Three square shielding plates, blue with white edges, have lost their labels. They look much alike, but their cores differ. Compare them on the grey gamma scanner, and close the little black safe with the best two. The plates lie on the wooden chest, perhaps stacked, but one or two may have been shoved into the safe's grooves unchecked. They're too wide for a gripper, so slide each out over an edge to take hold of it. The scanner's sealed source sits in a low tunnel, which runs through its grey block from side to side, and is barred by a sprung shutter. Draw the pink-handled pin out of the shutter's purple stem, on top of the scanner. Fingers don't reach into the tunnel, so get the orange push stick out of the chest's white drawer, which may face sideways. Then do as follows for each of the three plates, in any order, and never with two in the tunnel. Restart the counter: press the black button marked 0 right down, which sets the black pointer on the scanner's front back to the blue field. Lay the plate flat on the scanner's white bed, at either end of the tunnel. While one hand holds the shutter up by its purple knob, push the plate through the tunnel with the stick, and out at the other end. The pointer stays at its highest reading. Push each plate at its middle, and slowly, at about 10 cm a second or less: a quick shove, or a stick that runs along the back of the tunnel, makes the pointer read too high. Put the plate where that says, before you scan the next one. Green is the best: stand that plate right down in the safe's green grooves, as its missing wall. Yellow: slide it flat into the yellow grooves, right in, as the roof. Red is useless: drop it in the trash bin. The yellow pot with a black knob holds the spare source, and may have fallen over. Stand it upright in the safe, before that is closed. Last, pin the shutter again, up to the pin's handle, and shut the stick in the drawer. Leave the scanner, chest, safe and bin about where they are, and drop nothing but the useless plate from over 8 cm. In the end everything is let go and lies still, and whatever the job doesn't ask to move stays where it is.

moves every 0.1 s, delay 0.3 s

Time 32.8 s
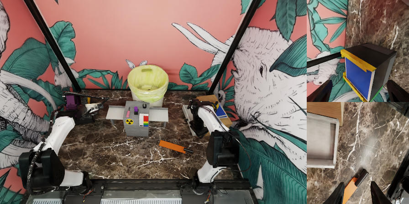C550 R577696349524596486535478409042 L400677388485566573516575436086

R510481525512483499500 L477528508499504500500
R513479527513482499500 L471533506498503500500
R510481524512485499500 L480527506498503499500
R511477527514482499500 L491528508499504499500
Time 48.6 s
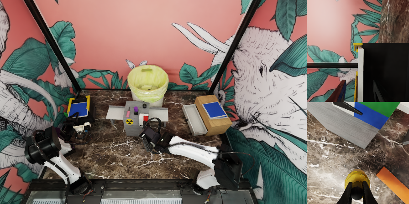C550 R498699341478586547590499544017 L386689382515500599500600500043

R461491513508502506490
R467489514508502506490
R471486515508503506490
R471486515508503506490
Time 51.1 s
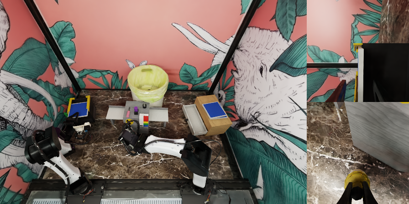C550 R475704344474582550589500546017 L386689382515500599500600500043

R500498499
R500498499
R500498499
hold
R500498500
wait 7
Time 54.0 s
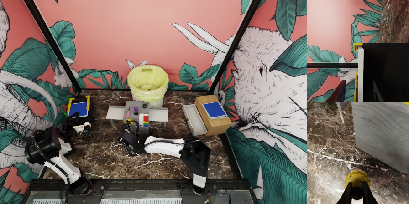C550 R473705344472581551588501547017 L386689382515500599500600500043

R502512498498500497490
R502504499
hold
hold
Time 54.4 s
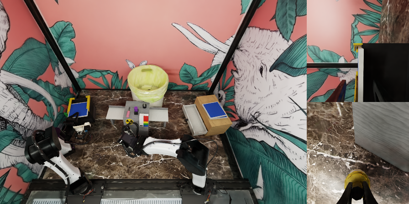C550 R474710343475583549588498547017 L386689382515500599500600500043

hold
R500499500500500500527 L500500500500500500460
R500499500500500500527 L500500500500500500460
R500499500500500500521 L500500500500500500480
hold
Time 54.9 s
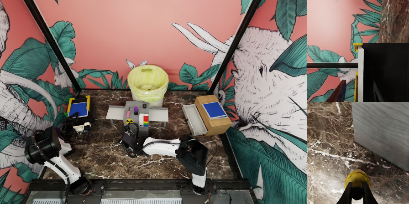C550 R474710343475583549588499547021 L386689382515500599500600500020

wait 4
R502501499500501499500 L502498497501501501496
R505502499499501498500 L503498495
R508495494499501497500 L506498484
R511487491499501496500 L507498474501501501496
R512473487499500498500 L509498466
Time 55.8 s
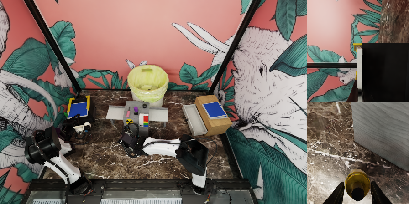C550 R474710343475583549588499547042 L386689381515500599500600500005

R511458485501499500500 L509498465
R508461489 L507498477501503501496
R516463491502499502500 L507501479500503499496
R527469492501499500500 L506504477498502498496
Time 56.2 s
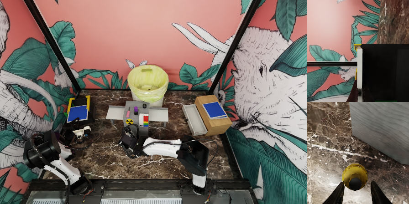C550 R477705339477585547588497547042 L388689371514500599500600500006

R527478494 L505504480
R535483495500498497500 L505502484498501498496
R542490496500498496500 L503500489498501497496
R550493497499498494500 L502499489498501497496
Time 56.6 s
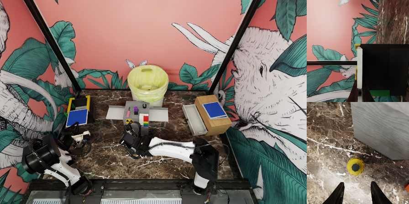C550 R481694336473583548588501548042 L390689364515501599500600499006

R551489497499497496500 L502497489498500497496
R549488497499497497500 L502497491498500497496
R550490495499496496500 L503497492497500497496
R536496495498496495500 L502500495497500496496
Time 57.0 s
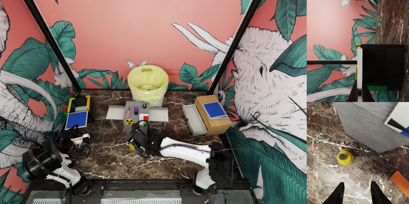C550 R492690336474584548588499548042 L390688361514501599500600499006

R536496495498495496500 L503500496497500496496
R539497495498495496500 L504500497497500496496
R546494494498495496500 L505497497497500496496
R547490493500492497500 L505494497498500497496
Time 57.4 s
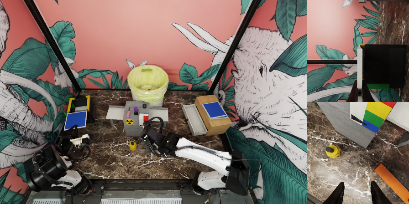C550 R504686336474584548587499549042 L391685359514501599500600499006

R545490493500489497500 L504494498497499497496
R538496492499488496500 L504498499497498496496
R534497491499483496500 L509498500496499496496
R532499489500478496500 L513497502496498496496
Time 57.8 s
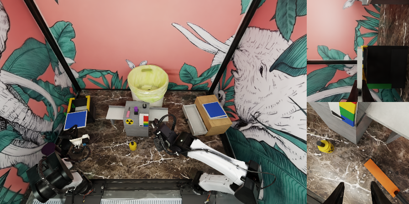C550 R520680337472583549586499551042 L393681358514501599500600499006

R532501487501474496500 L517496502496498496496
R527500484502469496500 L517496502496497496496
R522501483502466495500 L515499503495496495496
R520502484503464496500 L514499503494495495496
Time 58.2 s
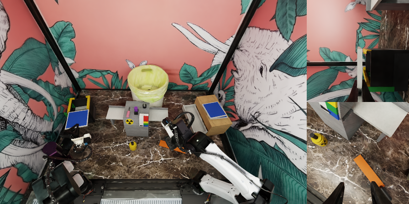C550 R530677337469582548581497559042 L399677358516500599499600500006

R520505486504465496500 L516495504495494496496
R520505487506466498500 L517489504496494497496
R520512489507467498494 L519481505498494499496
R522519490507469498494 L518475506499493499496
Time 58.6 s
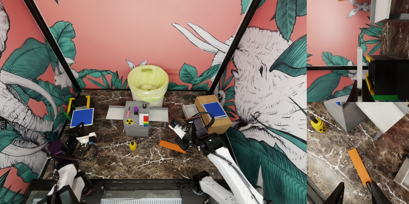C550 R542677336462583541563491577042 L409675358517502599500600498006

R521529490505473498500 L518472506500492499496
R520533491504476498500 L516472506501492499496
R515531492504479499500 L511474506502491500496
R514531493504482500500 L510474506502492499496
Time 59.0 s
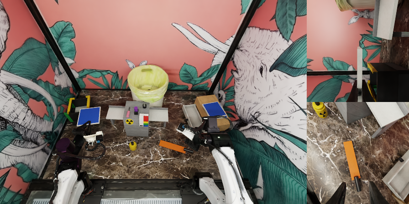C550 R553682336458582538547484587037 L420669358519502598499600498006

R514533493503485501500 L512471505503492499496
R517535494503488501500 L516467505504494499496
R511527495503490502500 L510469504504494499496
R511527495502492503500 L511469505504494499496
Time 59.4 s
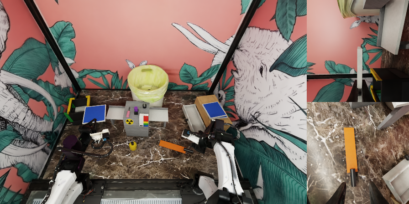C550 R560691335457584533537483591037 L427666359518503598499600497006

R511529494501494504500 L515467505505495498496
R515536492498497505500 L524464505505497498496
R508527493499497505500 L517468504505497498496
R499521496501495505500 L516465504506496497496
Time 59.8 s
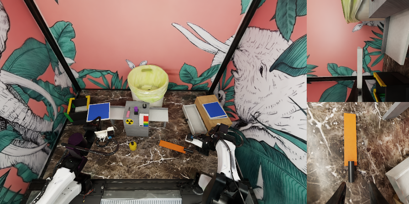C550 R567701335456584531534483593037 L434661359517503598498600497006

R491518498502495504500 L520465504506496497496
R487522496500495505500 L530460503506498496496
R488517496499497505500 L521462503507498496496
R489509497500498505500 L520463503507496495496
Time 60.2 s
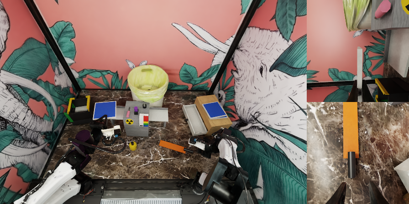C550 R571709334455584529533485593037 L443657360519505598497600496006

R491503497500498505500 L522464502507496495496
R490502495500499505500 L534460501507498494496
R489501493499499506500 L524463501507499494496
R489501492498499506500 L522465501507498494496
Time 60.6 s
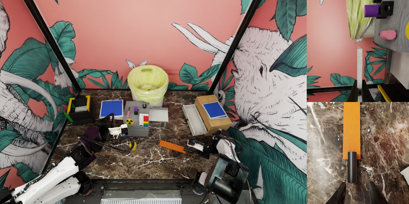C550 R571713335455584529531484594037 L454654360521506598496600495006

R490500493499499505500 L525467500506498494496
R493500494499499504500 L537467499505499494496
R495500495499499503500 L528470499505500494496
R497499497 L525472499505499493496
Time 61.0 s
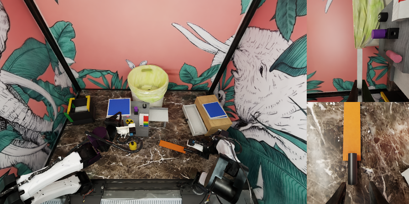C550 R569713335453583529531485594037 L464650359523505597496600496006

L527474498505499493496
L538474497505500493496
L530476497505500494496
L528477498505500493496
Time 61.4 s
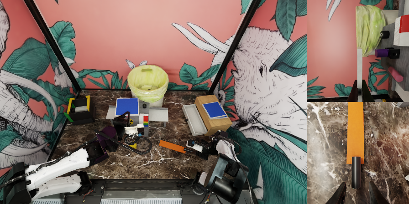C550 R568713333450582528531487594037 L475647358526504596496600497006

L529478497505500493496
L538478496504501493496
L544483494504503493496
L544486496504503492496
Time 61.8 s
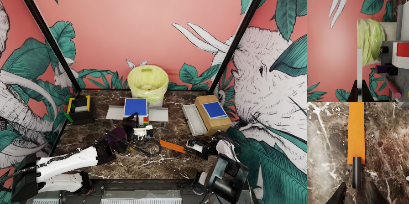C550 R568713333450582528531487594037 L486646356530503595496600498006

L537488499504501492496
L536494502504501492496
L535499504504502491496
L529498504504501491496
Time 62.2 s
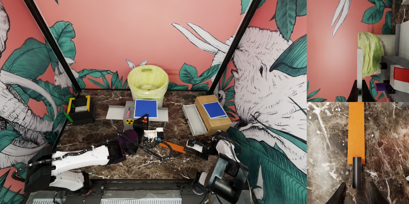C550 R568713333450582528531487594037 L500648354535503594497600498006

L527504507504502492496
L526507508504502492496
L524506509504502491496
L522512511504502493496
